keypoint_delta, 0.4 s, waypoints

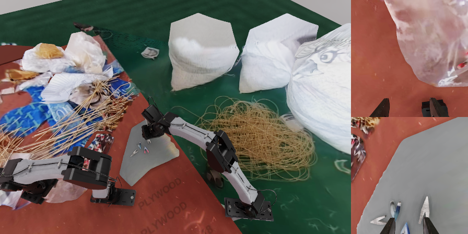R -134 847 454, -49 85 18, 82 38 42, 33. L -500 801 163, -12 99 -2, 31 5 95, 49. Camera 940, 2 83 56, 100 -2 0

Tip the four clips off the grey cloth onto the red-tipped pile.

R640546585444423426425471423 L500500500502500505499500496
